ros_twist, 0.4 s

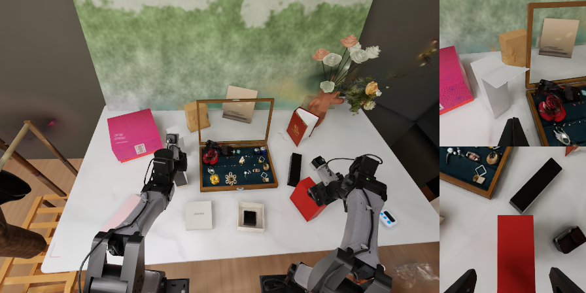R 281 -346 192, 51 9 -86, 39 -91 14, 77. L 450 171 211, 94 -13 -33, -14 -99 1, 1. Camera -71 43 879, 63 -4 -78, -4 -100 2

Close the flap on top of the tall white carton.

right_twist: {linear: {x: 0.000, y: 0.000, z: 0.000}, angular: {x: 0.00, y: 0.00, z: 0.00}}
right_gripper: {position: 0.077}
left_twist: {linear: {x: 0.000, y: 0.001, z: -0.001}, angular: {x: -0.01, y: 0.02, z: 0.00}}
left_gripper: {position: 0.000}
